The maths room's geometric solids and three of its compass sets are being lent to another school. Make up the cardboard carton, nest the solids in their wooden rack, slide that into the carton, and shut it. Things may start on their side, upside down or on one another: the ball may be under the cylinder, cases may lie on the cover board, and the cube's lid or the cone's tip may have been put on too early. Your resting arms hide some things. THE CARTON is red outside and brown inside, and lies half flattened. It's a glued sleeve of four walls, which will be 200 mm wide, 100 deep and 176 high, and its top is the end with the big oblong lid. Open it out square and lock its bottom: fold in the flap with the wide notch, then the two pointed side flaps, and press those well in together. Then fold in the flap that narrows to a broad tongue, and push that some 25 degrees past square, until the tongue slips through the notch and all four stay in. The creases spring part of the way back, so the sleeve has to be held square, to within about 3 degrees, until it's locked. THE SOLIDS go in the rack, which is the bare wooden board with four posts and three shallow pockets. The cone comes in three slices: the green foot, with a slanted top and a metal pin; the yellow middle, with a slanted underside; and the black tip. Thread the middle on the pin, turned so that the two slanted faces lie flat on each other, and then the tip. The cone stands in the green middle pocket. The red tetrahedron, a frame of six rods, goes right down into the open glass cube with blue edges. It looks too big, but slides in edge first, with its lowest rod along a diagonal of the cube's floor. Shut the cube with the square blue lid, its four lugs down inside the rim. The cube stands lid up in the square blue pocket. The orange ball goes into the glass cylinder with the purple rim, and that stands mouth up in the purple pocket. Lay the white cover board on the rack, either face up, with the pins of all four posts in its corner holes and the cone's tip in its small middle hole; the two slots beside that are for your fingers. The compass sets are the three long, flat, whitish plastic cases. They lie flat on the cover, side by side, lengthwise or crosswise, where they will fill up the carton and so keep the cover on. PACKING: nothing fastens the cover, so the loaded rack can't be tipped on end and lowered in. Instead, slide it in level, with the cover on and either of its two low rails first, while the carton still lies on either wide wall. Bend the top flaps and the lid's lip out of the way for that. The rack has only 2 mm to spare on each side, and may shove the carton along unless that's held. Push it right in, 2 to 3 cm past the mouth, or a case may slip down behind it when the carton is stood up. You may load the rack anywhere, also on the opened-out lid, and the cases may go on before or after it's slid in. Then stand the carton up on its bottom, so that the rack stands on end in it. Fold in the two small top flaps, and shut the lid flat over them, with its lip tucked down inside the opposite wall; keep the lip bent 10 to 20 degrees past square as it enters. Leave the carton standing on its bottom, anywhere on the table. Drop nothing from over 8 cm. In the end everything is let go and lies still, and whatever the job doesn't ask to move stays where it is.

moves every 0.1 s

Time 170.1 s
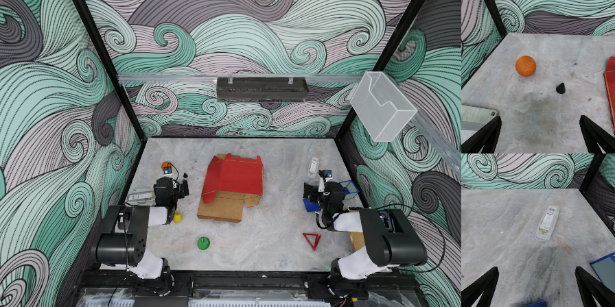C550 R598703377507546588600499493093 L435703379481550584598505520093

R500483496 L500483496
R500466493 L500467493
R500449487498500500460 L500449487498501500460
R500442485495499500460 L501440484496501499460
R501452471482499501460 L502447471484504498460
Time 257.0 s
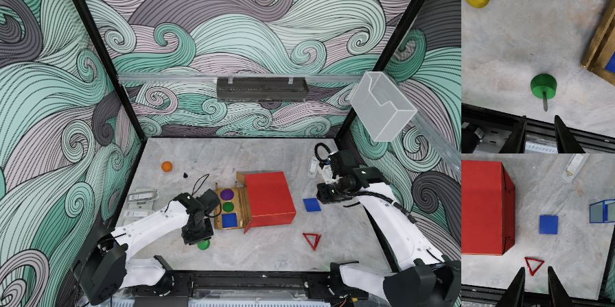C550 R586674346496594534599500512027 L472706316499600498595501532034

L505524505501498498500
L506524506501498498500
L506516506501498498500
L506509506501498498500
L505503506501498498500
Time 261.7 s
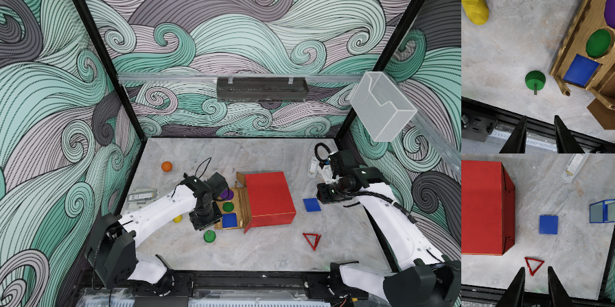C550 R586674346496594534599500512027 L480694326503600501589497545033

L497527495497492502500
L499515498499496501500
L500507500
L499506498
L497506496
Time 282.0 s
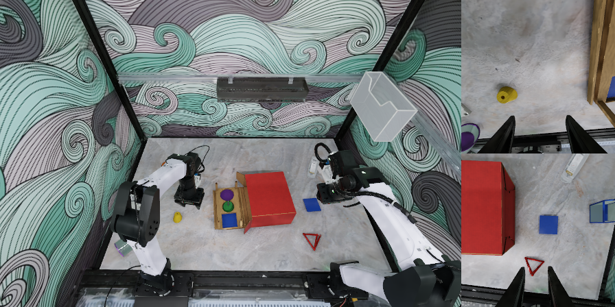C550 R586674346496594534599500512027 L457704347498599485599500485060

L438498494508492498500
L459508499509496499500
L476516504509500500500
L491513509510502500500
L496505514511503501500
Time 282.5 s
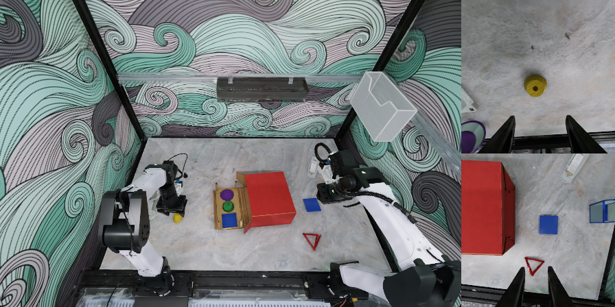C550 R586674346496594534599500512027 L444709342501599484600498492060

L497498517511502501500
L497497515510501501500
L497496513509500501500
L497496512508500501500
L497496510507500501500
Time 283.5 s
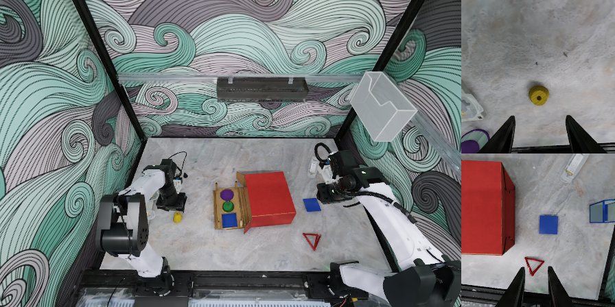C550 R586674346496594534599500512027 L443708346500600494600500491060

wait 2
L500510498499501500500
L499520498498502500500
L498526497
L498528500
L499528501
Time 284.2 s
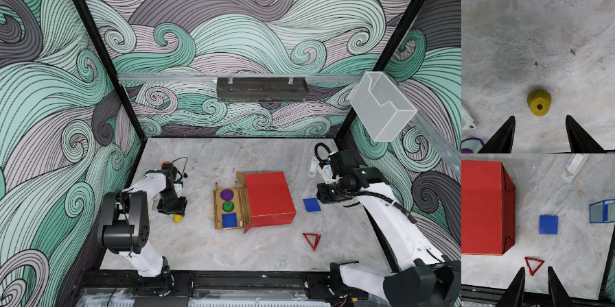C550 R586674346496594534599500512027 L443714344499600492599500490060

L499527503
L500519503
L500512504
L500506503
L500505501
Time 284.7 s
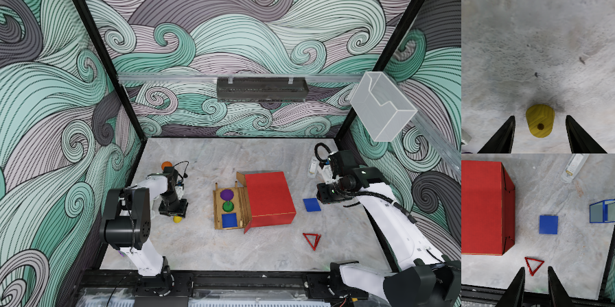C550 R586674346496594534599500512027 L442719345499600493599500489060

L500505500
L500505499
L500504499
L500502499
hold
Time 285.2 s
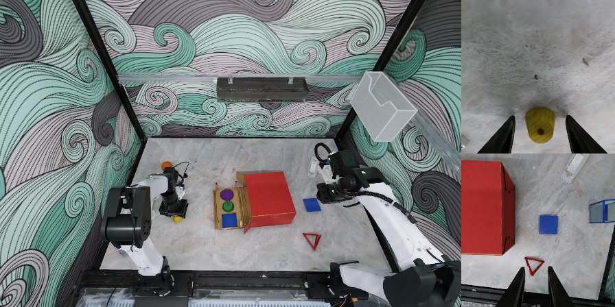C550 R586674346496594534599500512027 L442720345499600492599500489060

hold
hold
L500500500500500500470
L500500500500500500470
L500500500500500500483
hold
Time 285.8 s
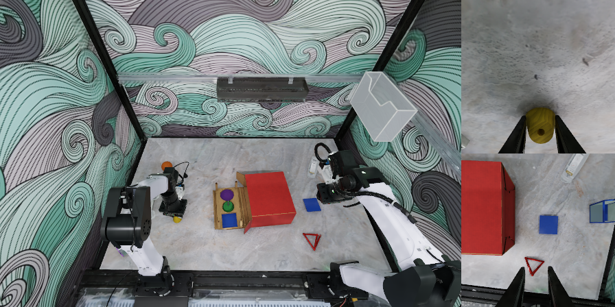C550 R586674346496594534599500512027 L442720345499600492599500489034

hold
hold
L500500500500500500506
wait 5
L500487503505500500500
L499475505509500500500
L506461510516504499500
L514452512520507499500
L539459514518518496500
L562471515515527495500
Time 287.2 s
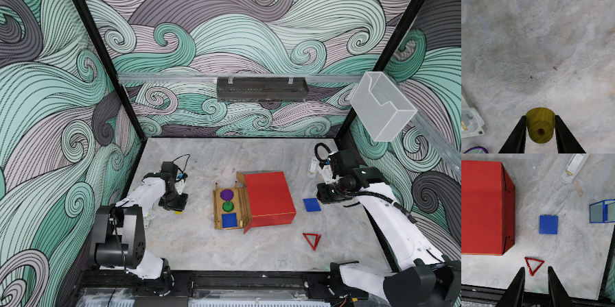C550 R586674346496594534599500512027 L448708350500599512598502479034

L579479516512534494500
L584476521515535492500
L586473524516535490500
L587474523516535489500
L581477519515533489500
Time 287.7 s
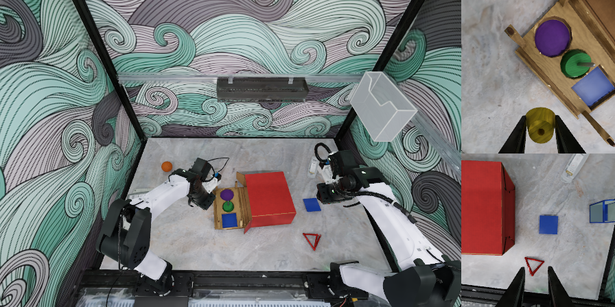C550 R586674346496594534599500512027 L479702353515597521578502437034

L574478515514530489500
L558483512511523490500
L547487511508518492500
L531500508503512495500
L520510506499507498500
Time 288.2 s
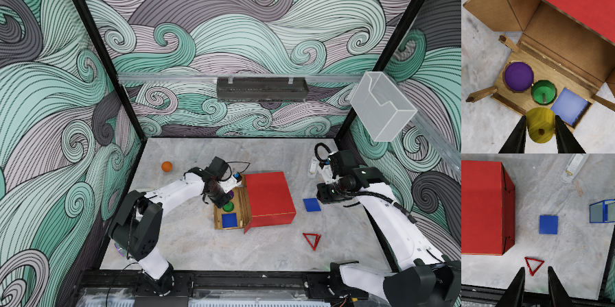C550 R586674346496594534599500512027 L494701355525594523561503421034

L514507504499504498500
L513499504501503496500
L513490506503503495500
L513488506504503494500
L513488506503502495500
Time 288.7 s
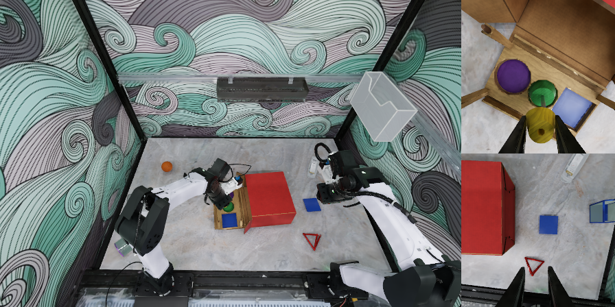C550 R586674346496594534599500512027 L495705355523596519559502419034

L513489505503502495500
L512490505503502495500
L508494502502501496500
L504496501
L502497501
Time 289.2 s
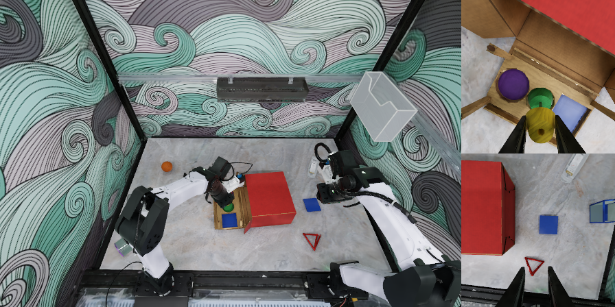C550 R586674346496594534599500512027 L498703356527594520558501418034

L500498500
L500498500
L500498500
L499498500
L499498500
L499498500
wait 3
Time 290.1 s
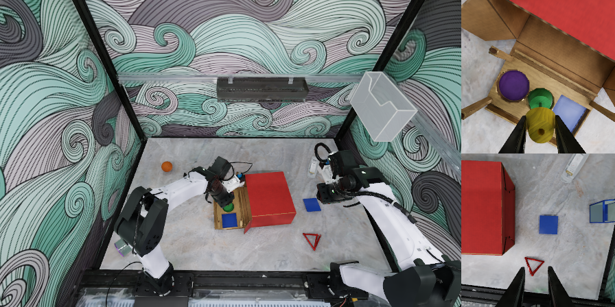C550 R586674346496594534599500512027 L498702357528594521558501418034

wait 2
L499503499499500501500
L499505499
L498507499498500502500
L498508498498500502500
L498509498498500502500
L498511498497500503500
L498512498497500503500
L498512498497500503500
L498512498497500503500
L498512498497500503500
L498512498497500503500
L498511498497500503500
L498506499
L499502499
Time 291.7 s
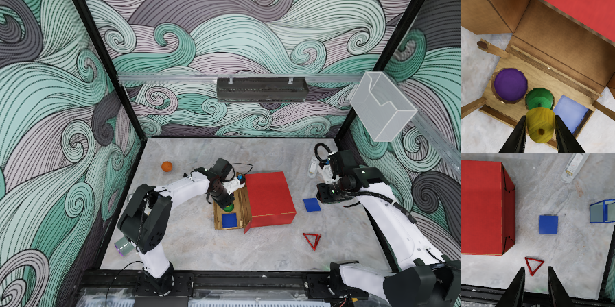C550 R586674346496594534599500512027 L498706356526595518558500418034

hold
hold
L500507500500500499500
L500515501
L500520501
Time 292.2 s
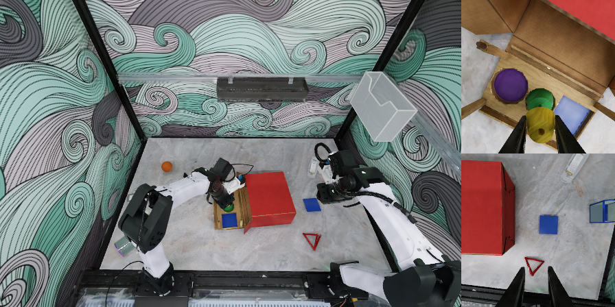C550 R586674346496594534599500512027 L498707356526595518558500418034

L499524500500500498500
L500521500
L501517501
L502511501
L501508500
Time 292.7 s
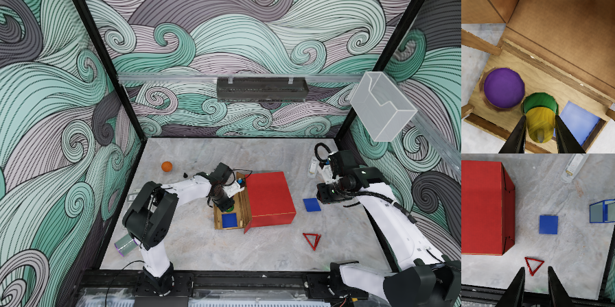C550 R586674346496594534599500512027 L498713356526595518558500418034

L501505499
L500505499
L500505499
L500505499
L500503499
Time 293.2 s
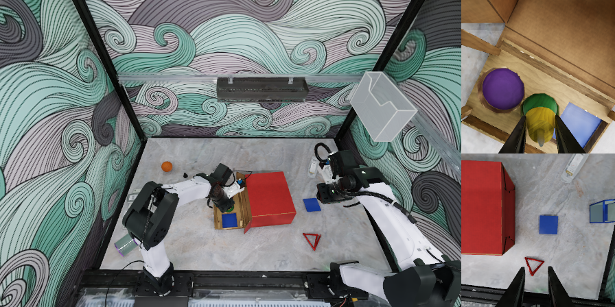C550 R586674346496594534599500512027 L498714356526595519558500418034

hold
hold
hold
hold
hold
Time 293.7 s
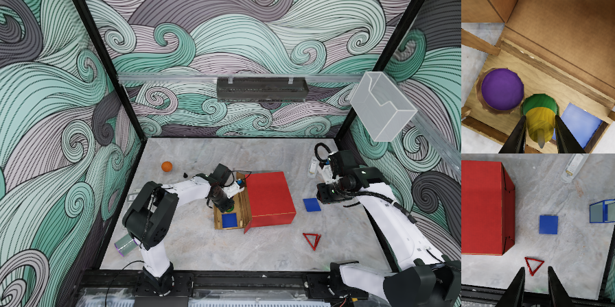C550 R586674346496594534599500512027 L498714356527594519558500418034

hold
L500500499500500500514
L500500499500500500514
L500500499500500500509
hold
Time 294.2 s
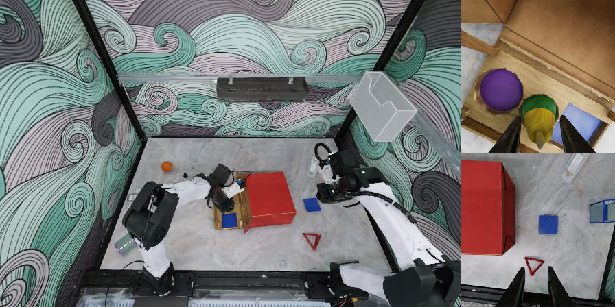C550 R586674346496594534599500512027 L498714356528594518557499418047

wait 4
L500487501503500499500
L501474503506500497500
L501459504510500494500
L502447505513500492500
L495451508511496494500
L489462512508492495500
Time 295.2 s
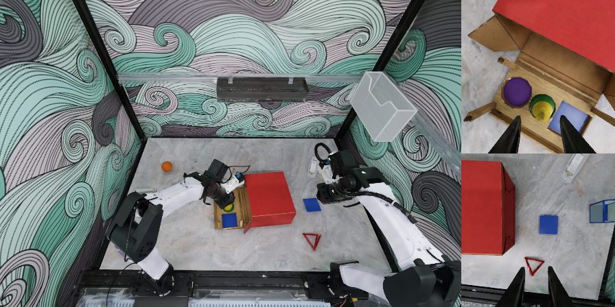C550 R586674346496594534599500512027 L499701358535589529558504418047

L468479526501480499500
L450487540497469500500
L437488551495461501500
L432492554493457501500
L430498550492456501500
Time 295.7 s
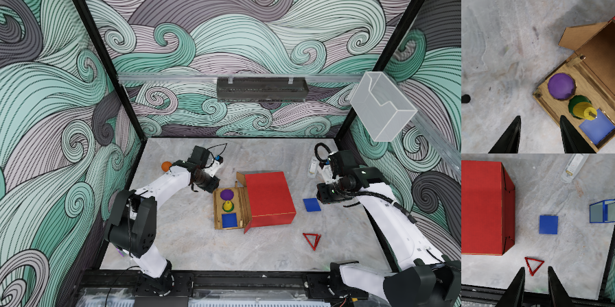C550 R586674346496594534599500512027 L479696375522590538585501447047

L428499546491456501500
L427502542492456501500
L427504540493456501500
L435515532494461501500
L443525526494466501500
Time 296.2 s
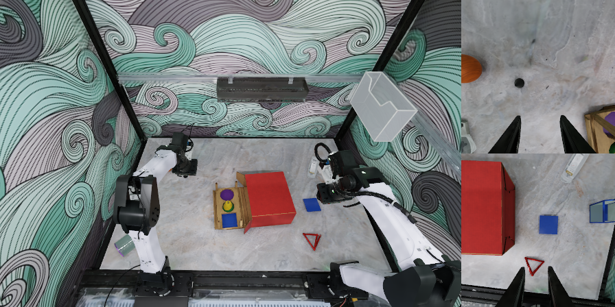C550 R586674346496594534599500512027 L452700392503593536600498497047

L462530518496476502500
L477531515498485502500
L489517513501491502500
L493505512503494502500
L495499509503496502500
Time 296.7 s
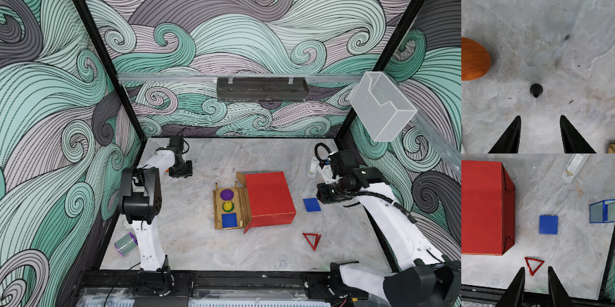C550 R586674346496594534599500512027 L445709395498595532599499512047

L495497507502497502500
L495498506502497502500
L495498505502497502500
L496498505501498502500
L497499504
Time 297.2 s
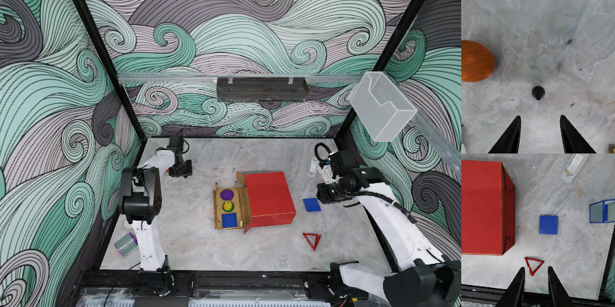C550 R586674346496594534599500512027 L444709396496594533599500514047

L498499503
hold
hold
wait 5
L499510501
L498519505
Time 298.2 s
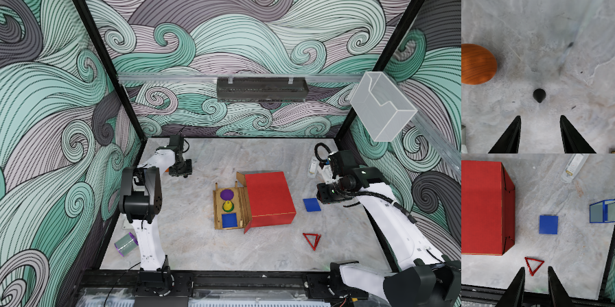C550 R586674346496594534599500512027 L444710397495594533599500514047

L498526507500501499500
L498527509
L498524510
L500523509502502499500
L501517506502502499500
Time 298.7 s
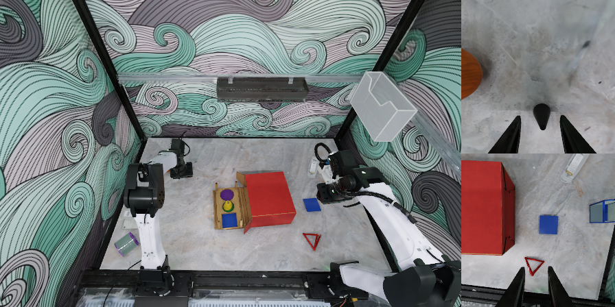C550 R586674346496594534599500512027 L443719400495595532599501515047

L501511502
L501505500
L501503499
L501504498
L501504497
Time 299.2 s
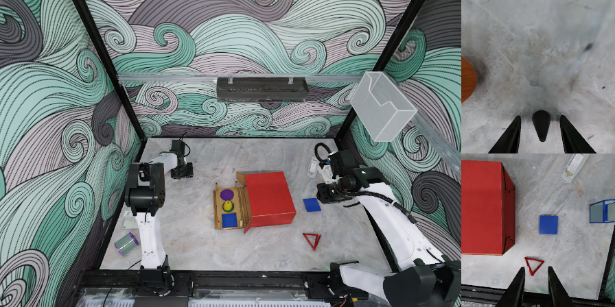C550 R586674346496594534599500512027 L443721400495594533599500515047

L501503497
L502501499
L502500498
L501500498
L501500497
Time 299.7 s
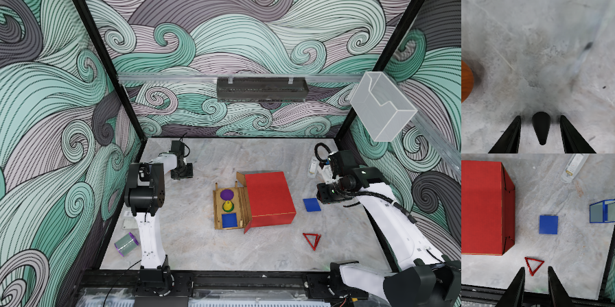C550 R586674346496594534599500512027 L443721401496594534599500514047

L501500497
R512506509498512501540 L501500497499500500469
R523512518497523501540 L500500497499500501469
R536519528496536501540 L499500497499500501484
R543519536498544501521 L499500497499500502495
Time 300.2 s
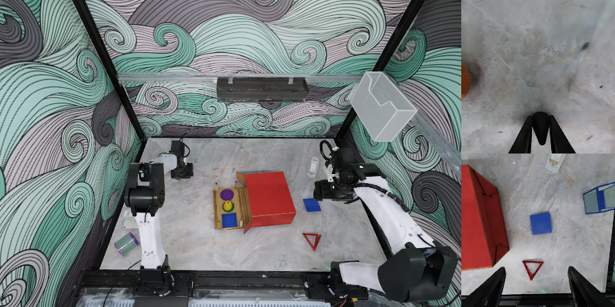C550 R591678349500596529600501496075 L444721401497594534599498513021

R548517539501548500512 L499501497499500501495
R550515540503550499500 L499501497
R551516538503551497500 L498500497499499501506
R553516537504551497500 L499500498
R555518535504552496500 L498487500502500501500
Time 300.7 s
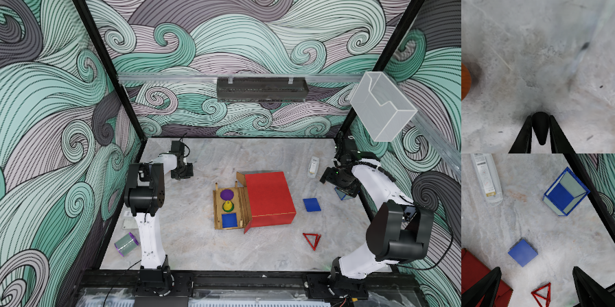C550 R609687363516597521580500440087 L444721401497594535599498513021

R556518533504552495500 L498473502504499501500
R554517530505551494500 L503453501507503501500
R552517526505549493500 L509434504510507500500
R542521517504537493500 L523420498510517500500
R534526510502526494500 L538417491506526500500
